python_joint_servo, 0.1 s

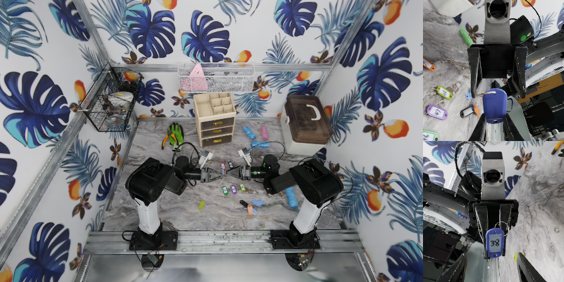R joints 23 104 29 71 -67 55, 256 -27 158, 0 100 -2, 52 -2 -85, 56. L joints -26 108 30 74 69 -54, 246 15 147, -7 -100 -4, -52 0 85, 20. Camera -131 62 892, 62 -1 -79, -1 -100 0
right.servo_j([0.404, 1.808, 0.499, 1.241, -1.161, 0.951])
right.gripper.move(0.056)
left.servo_j([-0.448, 1.877, 0.519, 1.289, 1.201, -0.948])
left.gripper.move(0.020)

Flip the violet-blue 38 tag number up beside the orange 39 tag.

right.servo_j([0.462, 1.846, 0.545, 1.282, -1.105, 0.967])
left.servo_j([-0.459, 1.867, 0.528, 1.310, 1.216, -0.956])
left.gripper.move(0.013)
